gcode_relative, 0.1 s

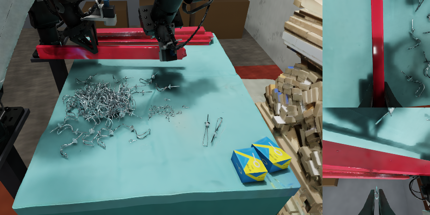R 358 47 112, -21 59 -78, -96 -28 4, 7. L 183 71 64, 41 -3 -91, -8 -100 -1, 15. Camera 331 -604 391, 6 76 -64, 100 -7 0

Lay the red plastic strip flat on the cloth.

T1 G91 G1 X0.0 Y0.0 Z0.0 A0.0 B0.0 C0.0 S2.0
T2 G91 G1 X0.0 Y0.0 Z0.0 A0.0 B0.0 C0.0 S0.0
